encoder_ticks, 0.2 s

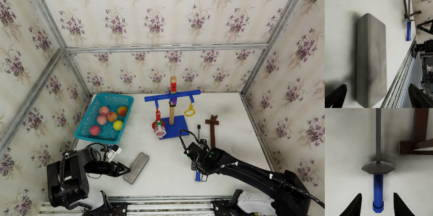R joints 48 74 47 -52 14 56, 187 -157 80, 31 -4 -95, -14 -99 0, 45. L joints 22 89 34 -59 54 50, 177 228 58, 7 -84 -54, -33 -53 78, 92. Camera -113 27 923, 63 0 -78, -2 -100 -1
2589,2894,2578,1453,2209,2680,45,2295,3059,2435,1380,2658,2620,92

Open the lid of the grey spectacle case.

2589,2894,2578,1453,2209,2680,46,2253,2933,2401,1467,2576,2498,92
